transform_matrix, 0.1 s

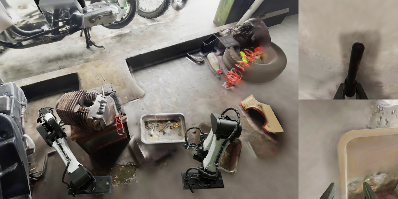R 173 -343 -240, 23 -13 -97, 84 -48 26, 37. L 395 663 -329, -5 24 -97, -65 -75 -16, 15. Camera -143 -3 865, 56 -3 -83, -4 -100 0
right matrix: 0.493 0.840 0.225 0.173 0.870 -0.477 -0.126 -0.343 0.001 0.258 -0.966 -0.240; gripper: 0.037
left matrix: 0.760 -0.648 -0.047 0.395 -0.620 -0.746 0.242 0.663 -0.192 -0.155 -0.969 -0.329; gripper: 0.015

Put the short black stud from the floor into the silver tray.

right matrix: 0.494 0.840 0.225 0.173 0.870 -0.477 -0.126 -0.343 0.001 0.258 -0.966 -0.241; gripper: 0.038
left matrix: 0.764 -0.643 -0.058 0.392 -0.614 -0.751 0.243 0.662 -0.200 -0.150 -0.968 -0.329; gripper: 0.000
